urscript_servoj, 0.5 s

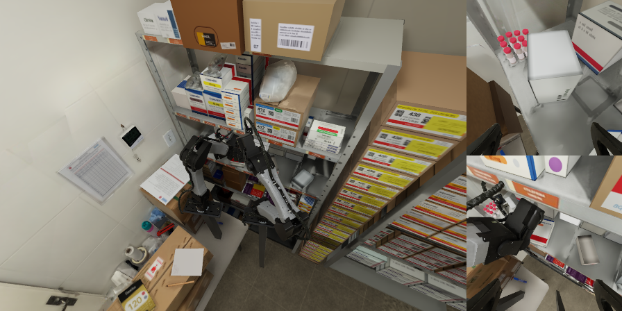R joints 39 45 68 -64 15 19, 191 -65 337, 72 26 -64, 27 -96 -9, 93. L joints -23 99 49 -14 -50 -55, 368 152 105, 55 60 -58, 71 -70 -4, 93. Camera -394 -204 1078, 58 21 -78, 21 -97 -11
servoj([0.6805, 0.7825, 1.1802, -1.1229, 0.2562, 0.3343]) # right
rq_move(0) # right
servoj([-0.4029, 1.7297, 0.8569, -0.2448, -0.8772, -0.9569]) # left
rq_move(0) # left

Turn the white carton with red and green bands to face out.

servoj([0.6139, 0.7261, 0.9098, -0.8253, -0.0229, 0.2360]) # right
servoj([-0.3715, 1.8953, 0.9789, -0.1905, -0.9628, -1.0044]) # left
